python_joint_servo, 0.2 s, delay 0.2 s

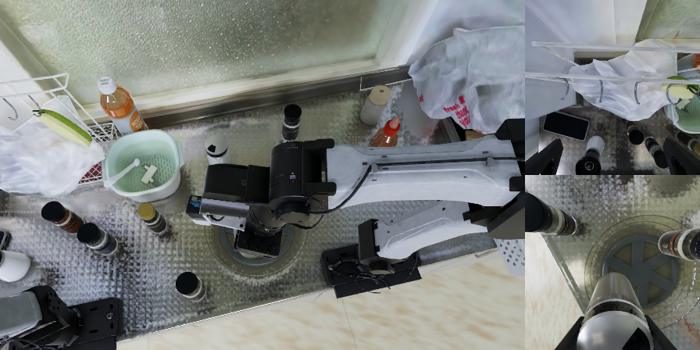R joints 75 72 62 -67 1 6, 65 -72 150, 7 22 -97, 93 -37 -2, 52. L joints 14 78 97 -83 6 12, 280 361 299, 46 1 -89, 0 -100 -1, 95. Camera -107 -55 742, 43 -9 -90, -21 -98 0
right.servo_j([1.312, 1.256, 1.081, -1.162, 0.010, 0.111])
right.gripper.move(0.052)
left.servo_j([0.240, 1.355, 1.691, -1.443, 0.104, 0.214])
left.gripper.move(0.095)

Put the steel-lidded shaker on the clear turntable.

right.servo_j([1.341, 1.259, 1.042, -1.077, 0.053, 0.166])
right.gripper.move(0.012)
